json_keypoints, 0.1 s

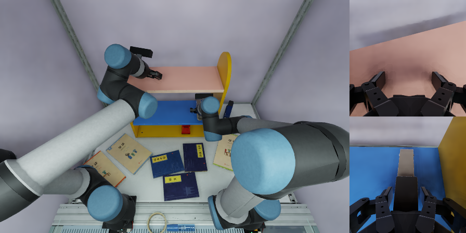R 500 -115 186, 59 1 -81, 1 -100 0, 48. L 519 152 432, 65 -23 -73, -34 -94 0, 78. Camera -133 32 898, 64 1 -77, 0 -100 -1
{"right": {"points": [429.1, -115.8, 283.2, 499.6, -80.9, 186.3, 500.0, -149.3, 186.1]}, "left": {"points": [441.0, 180.4, 519.4, 502.0, 106.2, 432.2, 535.1, 198.7, 432.0]}}

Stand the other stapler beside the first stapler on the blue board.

{"right": {"points": [404.2, -115.7, 286.2, 474.3, -80.8, 189.1, 474.8, -149.3, 189.0]}, "left": {"points": [441.7, 179.6, 511.9, 501.0, 106.2, 423.0, 534.3, 198.6, 423.2]}}
